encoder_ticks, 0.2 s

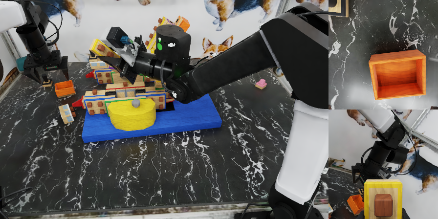R joints 40 101 56 50 -23 -34, 345 85 254, 42 91 6, 72 -37 58, 31. L joints 3 134 126 -71 0 -10, 497 324 87, 18 1 -98, 21 -98 3, 88. Camera -158 -35 505, 74 -4 -67, -6 -100 0
2500,3197,2683,2613,1783,1661,31,2082,3576,3486,1235,2044,1937,88

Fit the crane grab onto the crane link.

2497,3202,2686,2611,1774,1661,0,2078,3588,3492,1237,2026,1936,89
